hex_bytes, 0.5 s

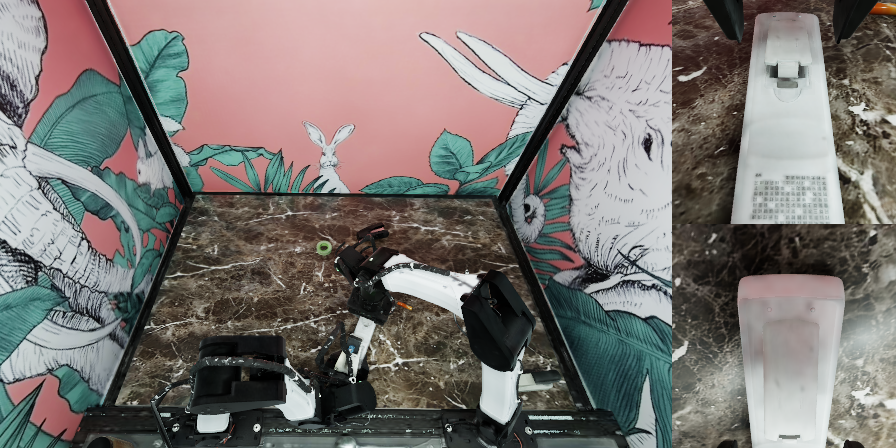R 92 827 375, 0 100 1, 92 1 -39, 43. L 56 874 289, 35 50 79, 92 -2 -39, 48. Camera 889, 1 77 64, 100 -1 0

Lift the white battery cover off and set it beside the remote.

7F980A8167EC8657FF8A3800800800800800800A31
